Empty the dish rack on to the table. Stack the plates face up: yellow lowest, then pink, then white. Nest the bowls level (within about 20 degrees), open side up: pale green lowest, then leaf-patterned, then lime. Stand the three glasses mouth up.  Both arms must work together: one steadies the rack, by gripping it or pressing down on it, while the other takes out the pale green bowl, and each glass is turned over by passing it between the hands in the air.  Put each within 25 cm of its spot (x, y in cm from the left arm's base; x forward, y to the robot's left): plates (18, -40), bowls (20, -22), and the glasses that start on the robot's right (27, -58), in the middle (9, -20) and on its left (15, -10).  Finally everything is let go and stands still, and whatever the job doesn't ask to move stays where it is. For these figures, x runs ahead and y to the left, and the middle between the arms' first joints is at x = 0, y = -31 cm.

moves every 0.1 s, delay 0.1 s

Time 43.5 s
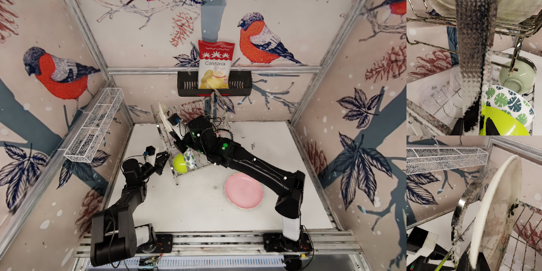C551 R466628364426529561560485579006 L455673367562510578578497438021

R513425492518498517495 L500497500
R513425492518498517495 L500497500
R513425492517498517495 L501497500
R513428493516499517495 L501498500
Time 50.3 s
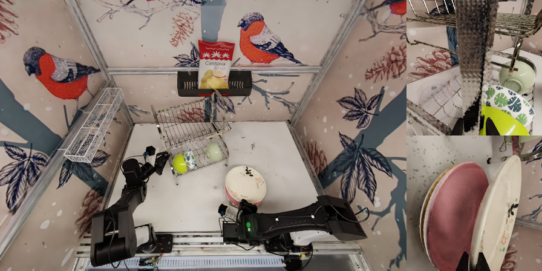C551 R544697317509557582516418555006 L455673367562510577578497437021

R511497501501499492495 L500498500
R508499500500500494495 L500498500
R505500500499500496495 L501498500
R503500499499500497495 L501498500
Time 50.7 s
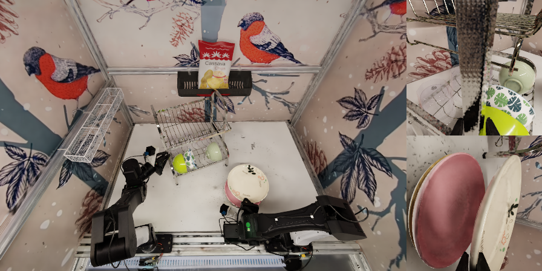C551 R547696317513554583511416553006 L455673367562510577578497437021

L500498500
L500497501
L500497501
L500498500
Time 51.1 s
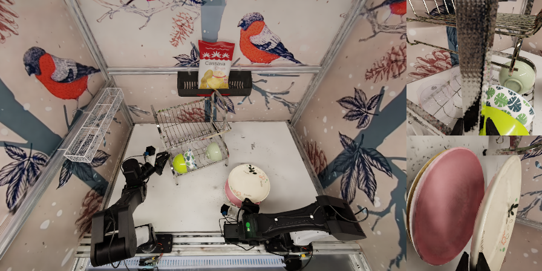C551 R548695317514554583509416553006 L455673367562510577578497437021

L499497501
L500498500
L500498500
L500498500
L500497501
L500498500
R496511500497500503495 L500497500
R494523500496500505495 L500498501
R493531500495499506495 L500498500
R496536499494500504495 L500497500
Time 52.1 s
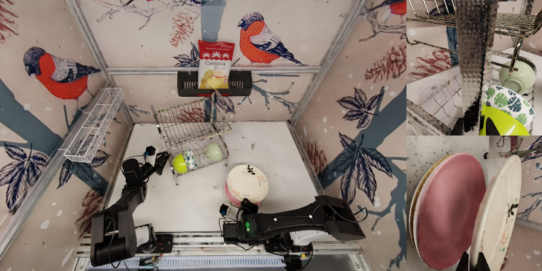C551 R546698317512555583511416554006 L455673367562510577578497437021

R496532499495500504495 L500498501
R495527498496500504495 L500498500
R497519498497500504515 L500498501
R499513498497500503515 L499497501
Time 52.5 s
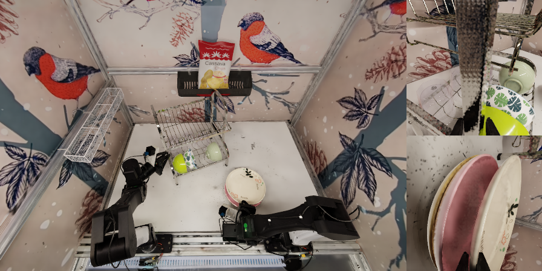C551 R546705318512557582512418556007 L455673367562510577578497437021

R500509498497500502512 L500498500
R501509498497500501500 L500498501
R502509498497500501500 L500498500
R502509498497500501500 L500497501
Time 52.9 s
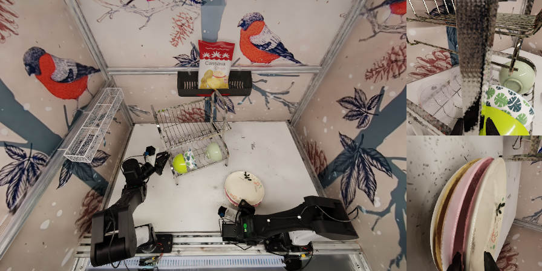C551 R545706318510557582513418555020 L455673367562510577578497437021

R502508498497500501500 L500498501
R502506498497500501500 L500498500
R498500487497501501500 L499497501
R495495475497501501500 L499498501
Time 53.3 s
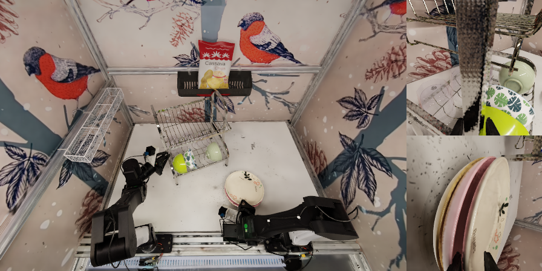C551 R546707318510557582513418556020 L455673367562510577578497437021

R494484471 L500498500
R494475471497501501500 L500497500
R502468483497503501500 L500498500
R508465492497504499500 L500498500
